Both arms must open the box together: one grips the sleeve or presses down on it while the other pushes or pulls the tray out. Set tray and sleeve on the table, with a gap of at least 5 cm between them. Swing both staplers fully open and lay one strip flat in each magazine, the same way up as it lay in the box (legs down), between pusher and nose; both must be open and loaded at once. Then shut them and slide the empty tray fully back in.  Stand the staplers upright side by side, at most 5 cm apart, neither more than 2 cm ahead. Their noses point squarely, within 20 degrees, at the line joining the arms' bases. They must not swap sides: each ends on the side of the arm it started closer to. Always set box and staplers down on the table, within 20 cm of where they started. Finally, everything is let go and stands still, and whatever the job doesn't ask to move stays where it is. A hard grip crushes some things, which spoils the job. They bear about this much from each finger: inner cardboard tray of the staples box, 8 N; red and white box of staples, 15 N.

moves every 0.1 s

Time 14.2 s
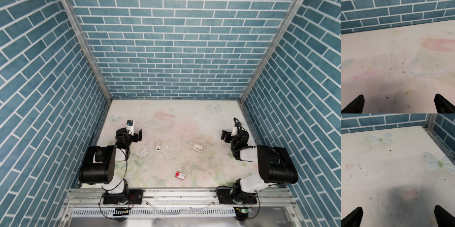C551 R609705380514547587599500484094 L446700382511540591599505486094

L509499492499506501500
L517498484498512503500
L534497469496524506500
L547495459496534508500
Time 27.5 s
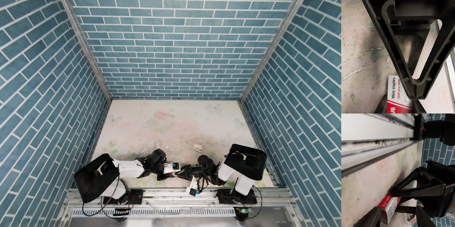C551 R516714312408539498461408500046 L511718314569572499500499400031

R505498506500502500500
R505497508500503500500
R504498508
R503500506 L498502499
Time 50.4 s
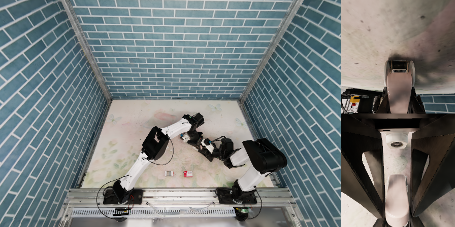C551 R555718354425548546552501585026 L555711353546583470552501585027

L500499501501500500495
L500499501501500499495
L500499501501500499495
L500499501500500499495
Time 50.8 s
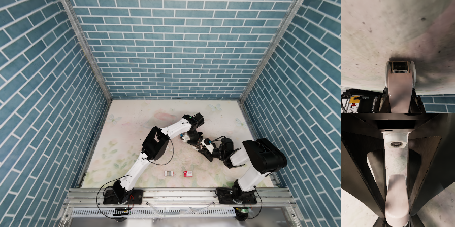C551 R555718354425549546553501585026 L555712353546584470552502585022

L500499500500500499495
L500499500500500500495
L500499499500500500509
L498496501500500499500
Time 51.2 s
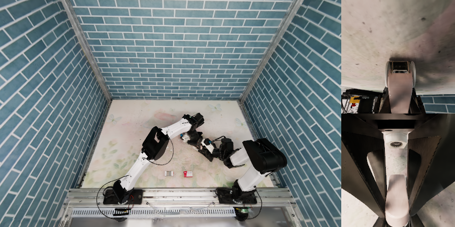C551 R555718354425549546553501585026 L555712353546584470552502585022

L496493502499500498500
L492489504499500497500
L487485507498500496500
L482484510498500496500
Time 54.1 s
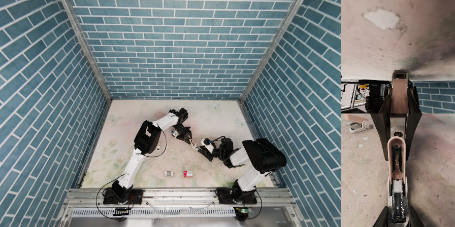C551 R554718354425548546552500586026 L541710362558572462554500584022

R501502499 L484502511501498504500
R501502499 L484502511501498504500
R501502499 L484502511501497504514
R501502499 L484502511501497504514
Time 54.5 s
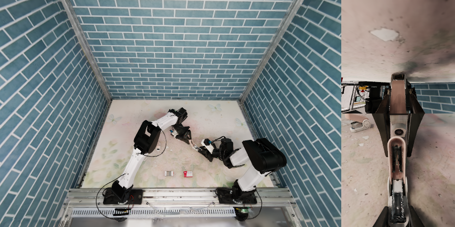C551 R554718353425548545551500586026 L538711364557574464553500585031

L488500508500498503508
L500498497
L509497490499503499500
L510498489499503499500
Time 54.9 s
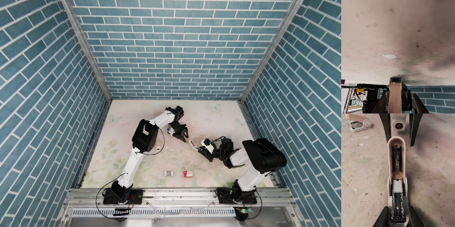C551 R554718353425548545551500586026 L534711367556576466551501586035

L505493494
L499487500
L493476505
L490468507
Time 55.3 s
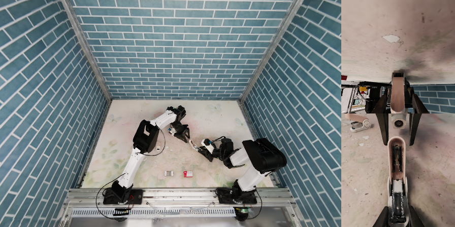C551 R554718353425548545551500586026 L536708365555576465553501585035

R501497501 L477466502509504504500
R501493501 L465466495519510510500
R498493501500505499490 L456470488527514516500
R494492501501508500490 L454469487532517518500
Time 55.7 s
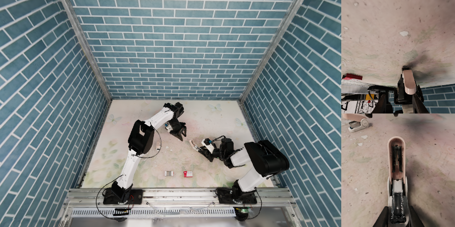C551 R555718353427550546554502584026 L526700364544585472561494579035

R489491501503515500490 L455477490535519519514
R486489501504522501490 L456487492536519520514
R485489503504527501490 L455495495537519521507
R488488508504532502490 L456496500538519520500
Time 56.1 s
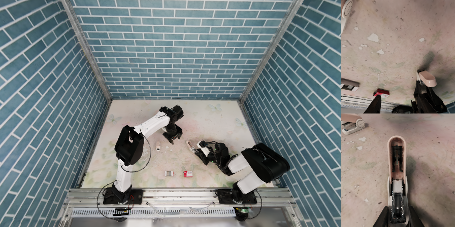C551 R548718349436553555565501576026 L513695355523597492578487561049

R491487512505535503490 L458495505540519519500
R494487512505536503490 L460495507541519518500
R495486512506537504490 L460497508541519518500
R495486513506537504490 L461498510542519518500
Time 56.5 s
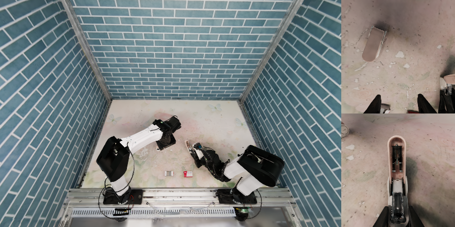C551 R542718347454554570583498556026 L499697349505598520592487537049

R493486514506538504490 L463499512543518518500
R494486513506538504490 L464500513543518518500
R494487511506538504490 L470499514540516515500
R495488509506537504490 L475498516537514513500
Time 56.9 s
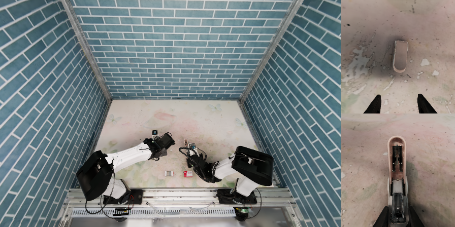C551 R536717348477553582596496529026 L486703345496587549599497513049

R495489507506534504490 L485494519532510508500
R495491505506530503490 L490493518527507506500
R495493503506521503490 L497489519521503502500
R493494501506514502490 L501486517516501500500
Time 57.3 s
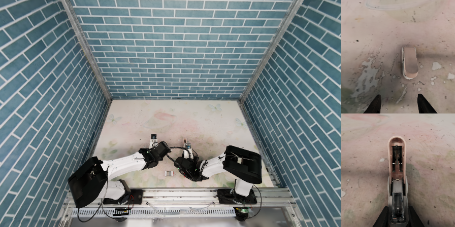C551 R532717348497552585600496507026 L482705346495577563600504503049

R493495501506509502490 L503485515512499498500
R489493502506506503490 L502487512510498498500
R489491504506504504490 L501489510509498498500
R490492504505503504490 L500490510509498498500
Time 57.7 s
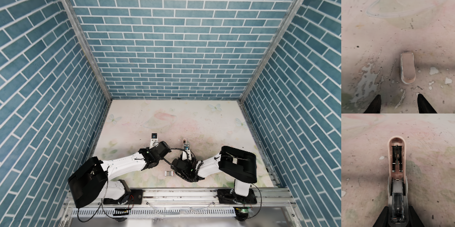C551 R531718347501552586600495502026 L483703347495574567600503503049

R491493504505503503490 L500492508507498498500
R492495504505502503490 L500494505505499498500
R493496503505502503490 L500497503
R494498503505501503490
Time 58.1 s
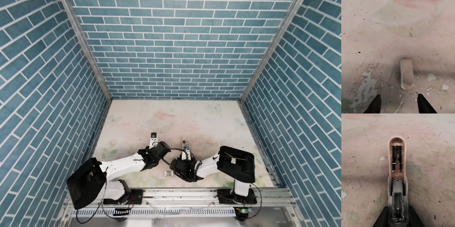C551 R530718348502551586600495501026 L483702349496570571600501504049

R494500503504501503490
R494501503504501503490
R494501503503500503490
R494501502502500503490
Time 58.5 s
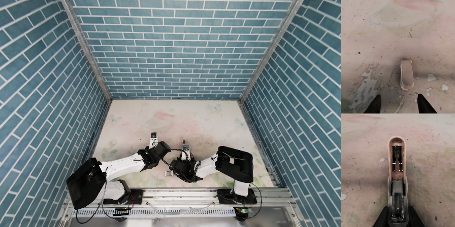C551 R530718348503549587600495500026 L483701349496570571600501504049

R495501502502500503490
R495501502
R495501502
R495501501
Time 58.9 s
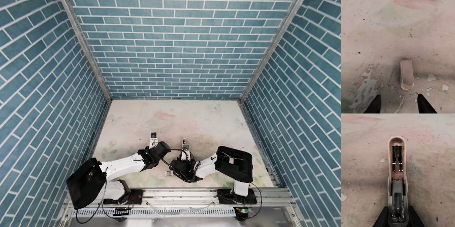C551 R530718348503548588600496499026 L483702349496570571600501504049

R495501501
R496501500
R496501500
R497501500
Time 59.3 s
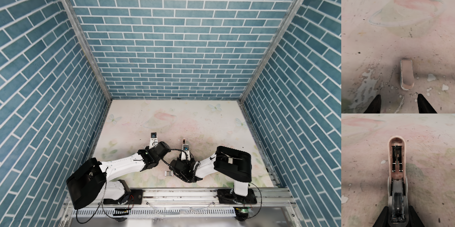C551 R529718349502547588600497499026 L483702349496570571600501504049

R497501499
R498501499
hold
hold
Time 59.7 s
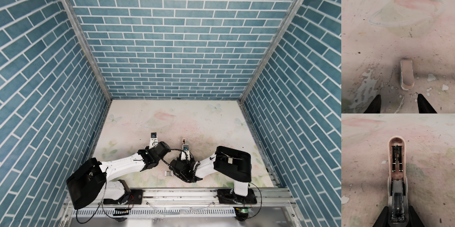C551 R529718349502547588600498499026 L483702349496570571600501504049

R499501499499499499514
R499501499499499499510
R499500499499499499507
R500496501
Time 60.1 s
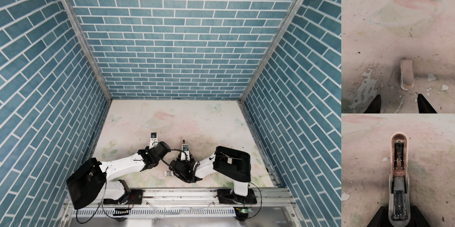C551 R528719348501548588600498500036 L483702349496570571600501504049

R501497501
R501497501
R501497501
R501493497
R501488492
R501480484
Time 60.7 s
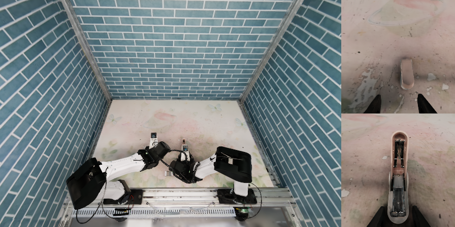C551 R529719346501549587600494502036 L483702349496570571600501504049

R500472479502501502500
R518460490492508509500
R540452504482515514500
R548454514472521518500
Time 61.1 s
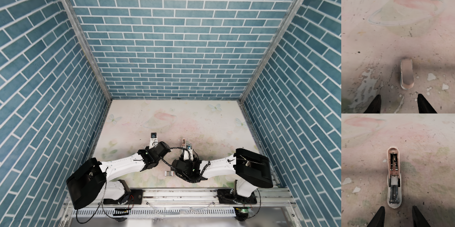C551 R531709343500555583600501500036 L483702349496570571600501504049

R544465514466521519500
R525486505461518518500 L507511503508500500500
R514501498458516517500 L513523505516501501500
R492509498458515518500 L513533512523501501500
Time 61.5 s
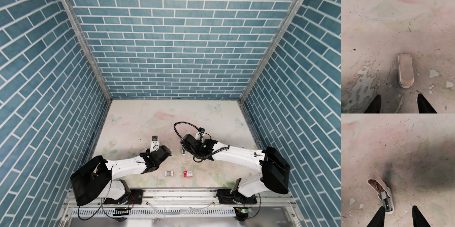C551 R541696351501581558594520471036 L484709347496568574600505501049

R474514500459515518500 L511530523529500499500
R459514503459516519500 L511511530526498494500
R454509506459518520500 L515495531522498491500
R451503510459520522500 L509497520512499494500
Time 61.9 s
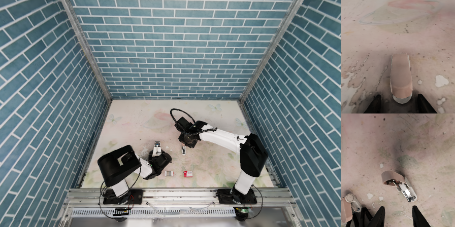C551 R527698357490597524583521449036 L486718352497552585600504501049

R449501512459520522500 L504500514507499496500
R449505510458520521500 L501500510504499498500
R450508508457520521500 L500501507503499499500
R456511504459518518500 L500501505
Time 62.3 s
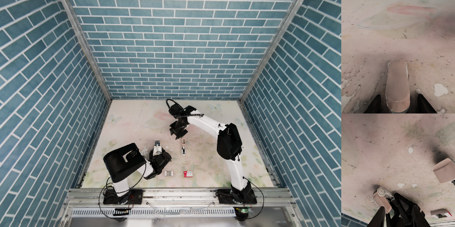C551 R510700367470595493567516427036 L487718355498549587600502501049

R461510503463516516500 L500501504
R470508499470513512500 L499501503
R476506497476510509500 L499501503
R487502494483507505500 L499501503
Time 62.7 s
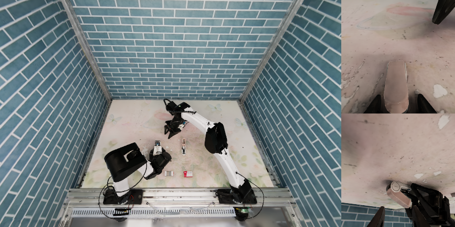C551 R500704370457587475557505418036 L487718355498548588600502501049

R495499495488505503500 L499501502
R501499494491504501500 L499501501500499500492
R502500497494503500500 L499501501500500500492
R501501499495503500500 L498501500500500500484
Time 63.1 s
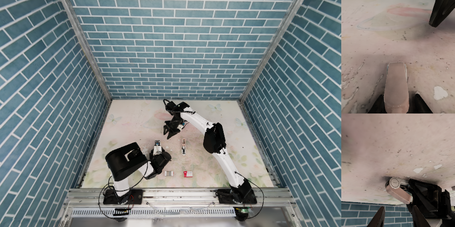C551 R499703368455585471556501417036 L487718356498548588600501502039

R501501500496503500500 L499501500499500501484
R501503500497502500500 L499501499499500500484
R501503500 L500501499499500500484
R501503499 L500501499499500500484
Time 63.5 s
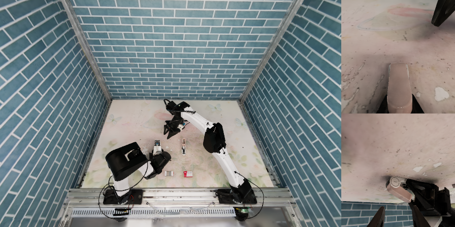C551 R499703369454584470554499416036 L487718356498548588600501502026

R500503499 L500501499499500500484
L500501499499500500492
L500501499499500500492
L500501499499500501492
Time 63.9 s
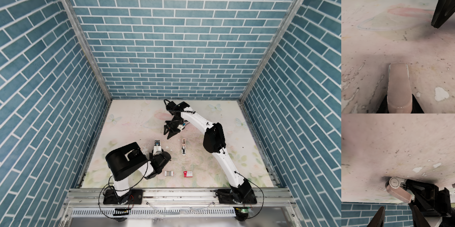C551 R499703369454584469554498416036 L487718356498548588600501502026

hold
hold
hold
L500497499
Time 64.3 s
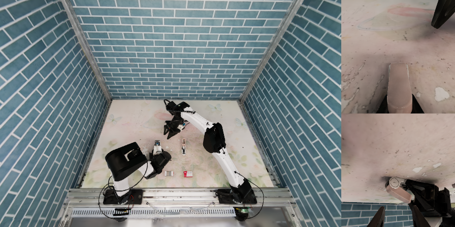C551 R499703369455584469554498416036 L487718356497548588600502502026

L500494499
L501494500500504500490
L503493503501508499490
L506492506502515498490
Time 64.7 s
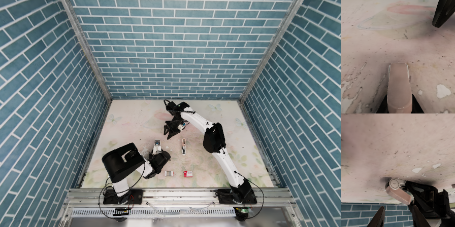C551 R499704368455584469554498416036 L486718355499550587600504499026

L509491508502522497490
L514490510502527497490
L518489510503530497490
L523489509503533497490
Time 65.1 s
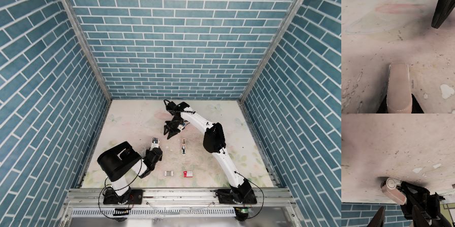C551 R499704369455584469554498416036 L484718358515552584598502481026

L525488507504534497490
L526488506505535497490
L526488505505536497490
L526488505505536497490
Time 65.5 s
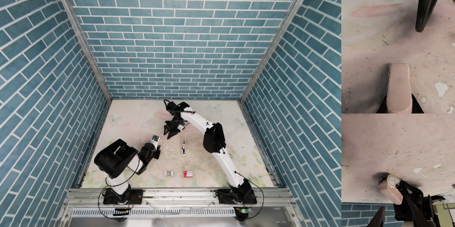C551 R499704369455584469554498416036 L486718361536554576590500457026

L526488505506536497490
L527489505506536497490
L526489505506536496490
L522489502506528497490
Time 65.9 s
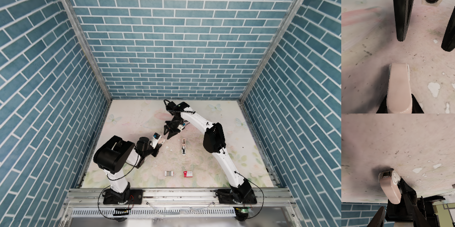C551 R499704369455584469554498416036 L489718364557554563575498434026

L518489499506519497490
L515489497506513497490
L512489500506508497490
L509489503506506497490
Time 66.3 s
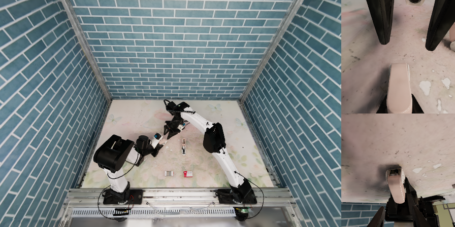C551 R499704369455584469554498416036 L492718362563553556568497427026

L508489504507505498490
L507489505507504498490
L505489506506502498490
L504489507506501498490
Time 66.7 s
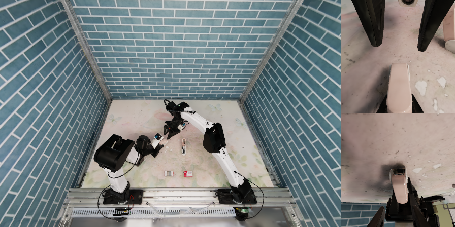C551 R499704369455584469554498416036 L493717362566552555565498424026

L503490507505500498490
L502493505504500499490
L501496503
hold
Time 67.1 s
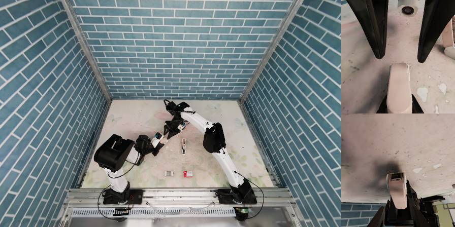C551 R499704369455584469554498416036 L493715363567549557565500424026

hold
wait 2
L501502502499507500490
L503502504499515500490
L504504504499515500490
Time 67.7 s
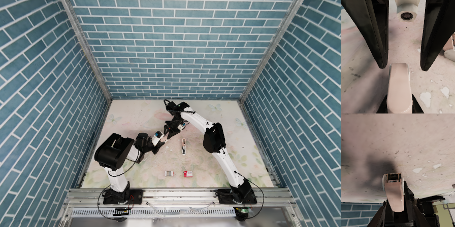C551 R499704369455584469554498416036 L494714367570547554560501420026

L504508499497512501490
L504511491495508501490
L503511491495505501490
L501510493496503500490
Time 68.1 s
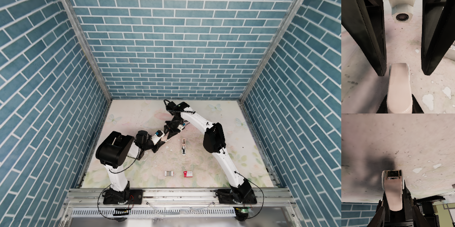C551 R499704369455584469554498416036 L495715367574547548554502416026

L500510494496502500490
L500510495496501500490
L500508496
L500507497
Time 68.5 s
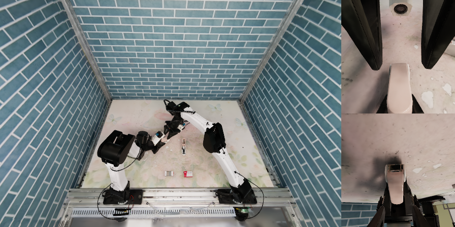C551 R499704369455584469554498416036 L495717366574549547554500416026

L500507497
L500505497
L500503497
L499503496
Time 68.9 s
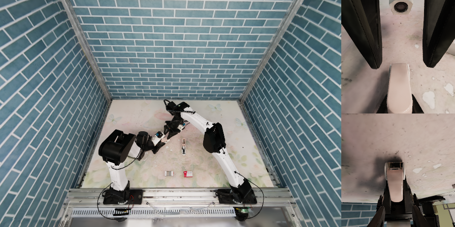C551 R499704369455584469554498416036 L495718366574548547554500416026

L499503496
L500503496
L499503497
L499503497
L499503497
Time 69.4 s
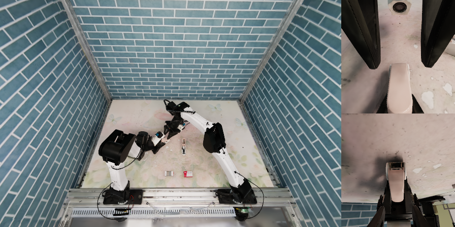C551 R499704369455584469554498416036 L496718366574548546553500415026

L499503498
L498503498
L498503498
L499503498
L499503498
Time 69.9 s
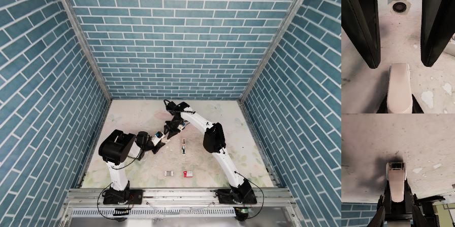C551 R499704369455584469554498416036 L496718366575548546553499415026

L499503498
L499503498
L499503498
L499503498
L499503499
L499503499
L499503499
L499503499
L499503499
L499503499
L499503499
L499502499
R492506495 L499502499
R484512491500498500500 L499502499
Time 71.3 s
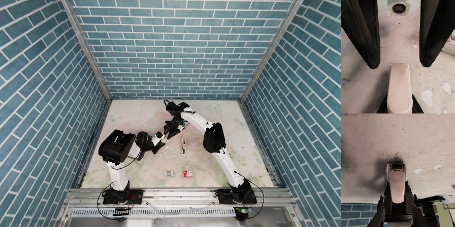C551 R499705368455584469554498416036 L496718366575548546553499415026

R482515491 L499502499
R481515491 L499502499
R486518494 L499502499
R493516498 L499502499
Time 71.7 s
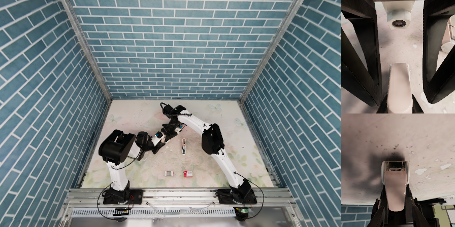C551 R494708365455584468556498417036 L496718366575548546553499415026

R496510502 L499502499
R496507502 L499502499
R497507501 L499502499
R498506501 L499502499
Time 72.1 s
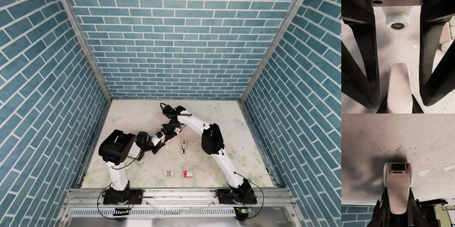C551 R494708365455584469555499417036 L496718366575548546553499415026

R498507500 L499502499
R498506500 L499502499
R498503500 L499502499
L499502499
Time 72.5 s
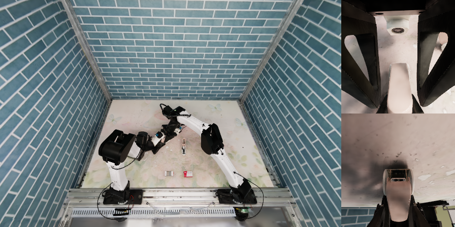C551 R494710366455584468555498416036 L496718366575548546553499415026

L499502499
R499498500 L499502499
R499498500 L500502499
R499498501 L499502499
R499498501 L499502499
L499502499
L499502499
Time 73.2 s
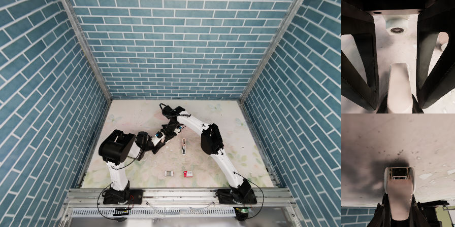C551 R493710366455584469555498416036 L496718366575548546553499415026

L499502499
L499502499
L500502499
L499502499
L499502499
hold
L499502499
R503494500 L499502499
R505488502 L499502499
R508478504 L500502499
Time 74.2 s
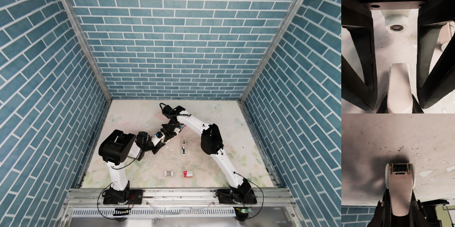C551 R493708366455584469555499416036 L496718366575548546553499415026

R512470506 L499502499
R512478503 L499502499
R511488502 L500502499
R509497501 L500502499
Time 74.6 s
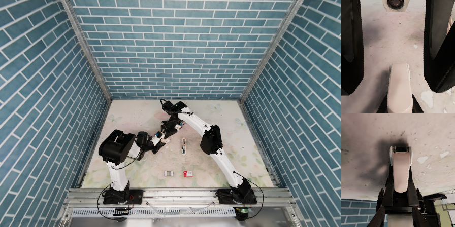C551 R494701367454584470555500416036 L495718366575548546553499416026

R507502500 L500502499
R505502500 L500502499
R504501501 L500502499
R503501501 L500502499
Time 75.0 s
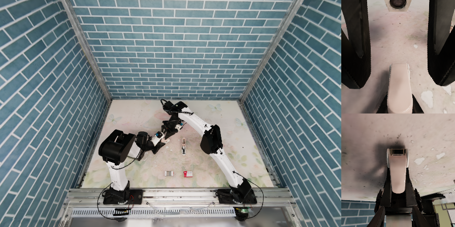C551 R495701367455584469555498417036 L495718366575548546553499416026

R502501501 L500502499
L500502499
L500502499
L500502499
L500502499
R502499500498500501500 L500502499
R504497501 L500502499
